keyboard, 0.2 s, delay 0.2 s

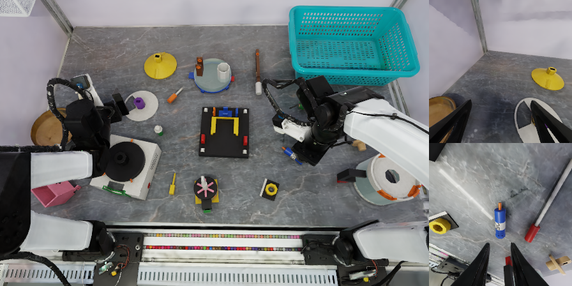R 221 636 227, 0 100 -1, 66 1 75, 33. L -345 594 392, -27 31 91, 96 3 28, 95. Camera 693, -3 92 38, 100 3 0

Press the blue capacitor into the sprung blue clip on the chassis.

R> f7 w1 x1
